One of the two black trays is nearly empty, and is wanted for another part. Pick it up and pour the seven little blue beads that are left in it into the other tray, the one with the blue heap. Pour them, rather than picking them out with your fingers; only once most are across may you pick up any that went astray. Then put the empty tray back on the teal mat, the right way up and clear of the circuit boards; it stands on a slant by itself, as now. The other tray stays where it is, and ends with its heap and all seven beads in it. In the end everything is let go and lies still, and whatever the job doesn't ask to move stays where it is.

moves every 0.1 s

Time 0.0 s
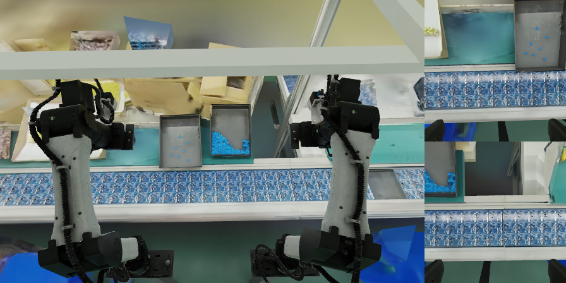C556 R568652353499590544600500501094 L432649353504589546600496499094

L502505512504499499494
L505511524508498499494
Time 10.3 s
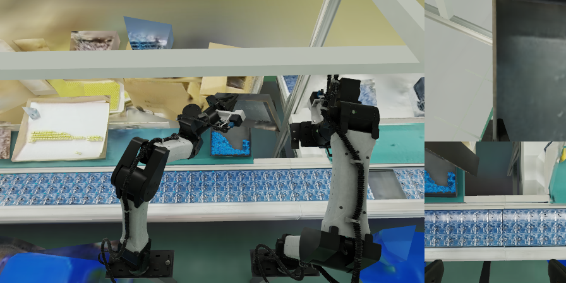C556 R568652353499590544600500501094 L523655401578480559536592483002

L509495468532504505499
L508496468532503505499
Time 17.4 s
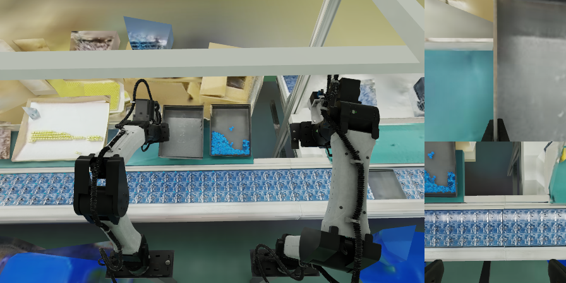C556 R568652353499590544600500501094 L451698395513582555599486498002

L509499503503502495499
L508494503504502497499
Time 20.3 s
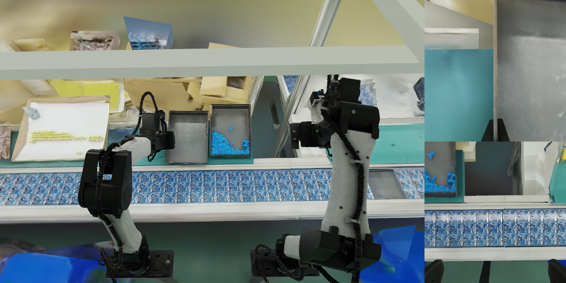C556 R568652353499590544600500501094 L456709396518577561598482494002

L503523488494501500540
L502523488494501500540
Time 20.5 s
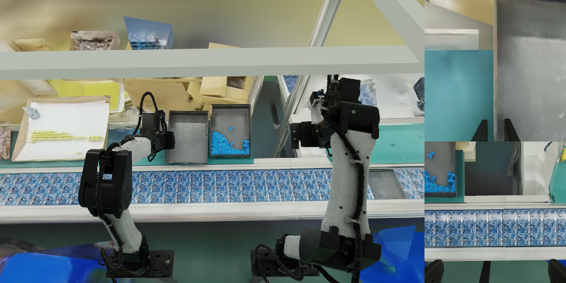C556 R568652353499590544600500501094 L456710397518577561598482494028

L502523487493501500527
L502520487493501500500
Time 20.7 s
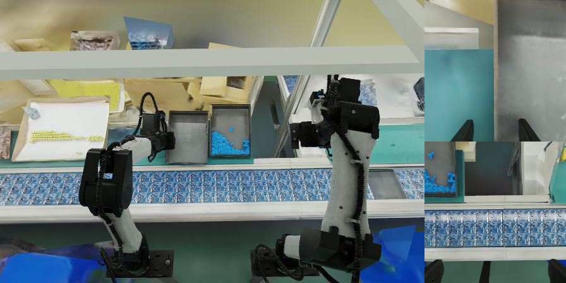C556 R568652353499590544600500501094 L456710397518577561598482494042

L502520486493501499500
L502520486493500499500
L502520486493501500500
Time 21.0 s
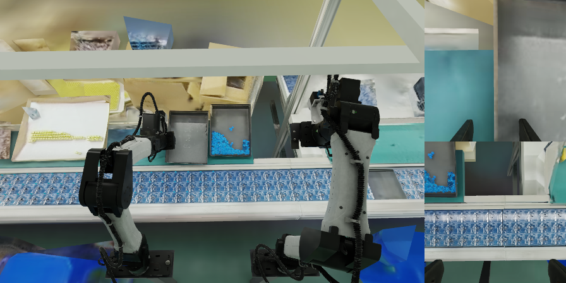C556 R568652353499590544600500501094 L456710397518577561598482493042

L500513473490501500500
L497505459487502500500
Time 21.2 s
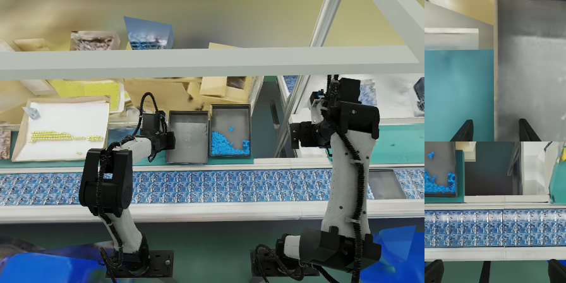C556 R568652353499590544600500501094 L456711396518577561598482494042

L493494446485502499500
L490481439486503499500
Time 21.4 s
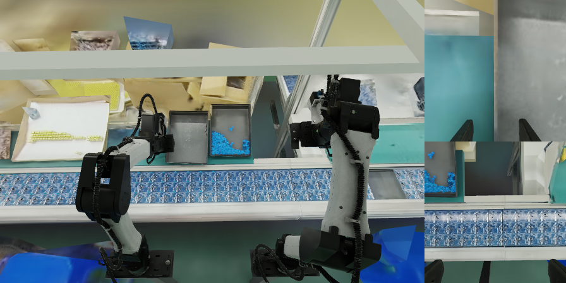C556 R568652353499590544600500501094 L455708391518579558598482494042

L490456447492503499500
L490441453494503499500
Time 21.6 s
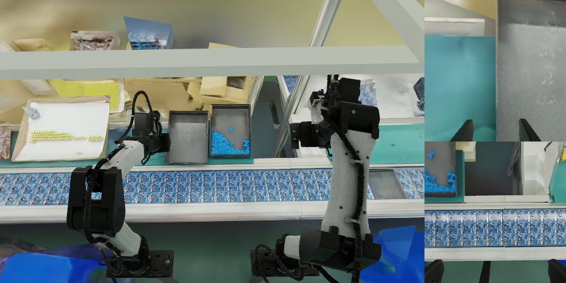C556 R568652353499590544600500501094 L453698386518578560598482494042

L494441463496503498500
L497441473498503498500
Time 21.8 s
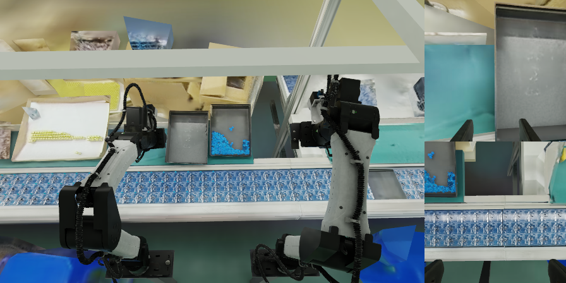C556 R568652353499590544600500501094 L452685384518575563598483493042

L500469477495503498500
L501495477491503498500
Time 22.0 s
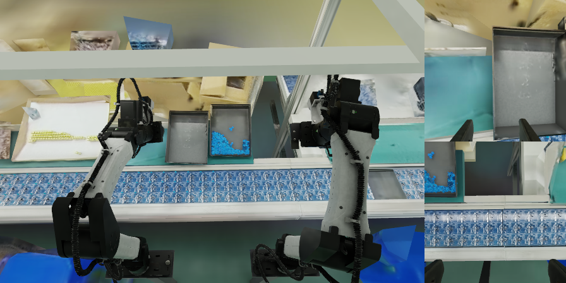C556 R568652353499590544600500501094 L451678384518573566598483493042

L501512483490501499500
L499514491493499500500
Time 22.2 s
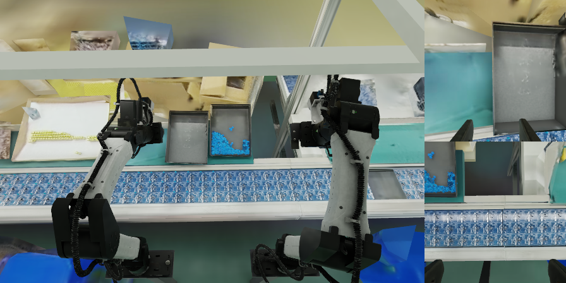C556 R568652353499590544600500501094 L451678383518575564598483493042

L499512493494499500500
L500511493495499499500
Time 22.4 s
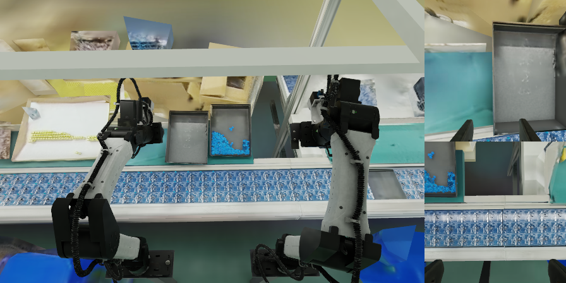C556 R568652353499590544600500501094 L451678383518575564598483493042

L500511493494500499500
L500511493494500499500
